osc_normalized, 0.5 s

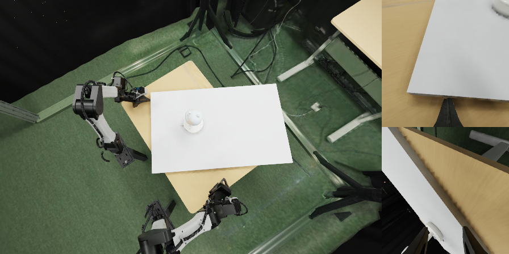R 370 -243 86, 57 39 -73, -75 -12 -65, 44. L 294 400 20, 73 -41 -54, -44 -89 8, 0. Camera 266 -119 1051, 14 21 -97, 83 -56 0

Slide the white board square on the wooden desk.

[0.259, -0.253, -0.007, 0.053, -0.199, -0.119, -0.21, 0.100, -0.014, 0.002, -0.002, -0.002, -0.022, 1.00]
